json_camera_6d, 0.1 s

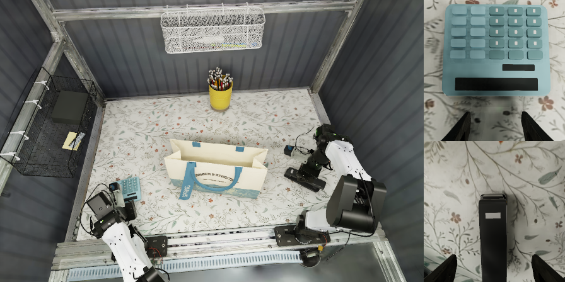R 373 124 943, -9 48 87, 54 -71 45, 79. L -343 270 925, -12 6 99, 96 -23 13, 56. Camera 946, -1 -53 -85
{"right": {"position": [0.373, 0.124, 0.943], "rotation": [-0.834, -0.515, 0.197, 0.544, -0.711, 0.446], "gripper": 0.079}, "left": {"position": [-0.343, 0.270, 0.925], "rotation": [-0.235, -0.972, 0.028, 0.965, -0.230, 0.128], "gripper": 0.056}}

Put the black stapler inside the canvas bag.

{"right": {"position": [0.373, 0.124, 0.943], "rotation": [-0.834, -0.515, 0.197, 0.544, -0.711, 0.446], "gripper": 0.078}, "left": {"position": [-0.344, 0.272, 0.931], "rotation": [-0.234, -0.972, 0.028, 0.964, -0.229, 0.136], "gripper": 0.056}}
